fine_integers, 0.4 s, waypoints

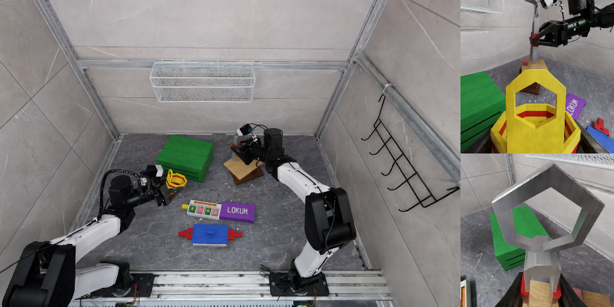R 451 -92 232, 60 73 -33, 77 -64 0, 31. L 299 136 199, 51 -85 -12, -85 -52 11, 67. Camera -138 -54 877, 65 -1 -76, -1 -100 1
45112,-9241,23166,-20107,-9470,-14254,3062,29884,13586,19885,17249,-8630,14409,6738

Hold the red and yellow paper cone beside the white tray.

49563,-11966,23911,-21079,-7953,-15327,2875,29879,13587,19908,17249,-8630,14409,6038
